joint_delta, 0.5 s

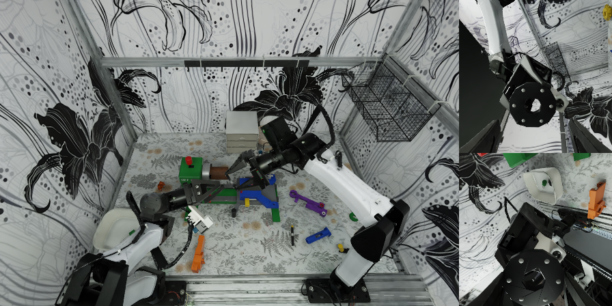R joints 36 99 104 -60 -56 75, 238 40 328, -22 86 -47, -45 -51 -73, 61. L joints -16 68 24 72 59 88, 226 91 311, 20 -95 22, 44 -11 -89, 72. Camera -125 60 884, 64 -1 -77, -1 -100 0

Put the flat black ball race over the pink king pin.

R500500500500500500486 L505496496497502503499
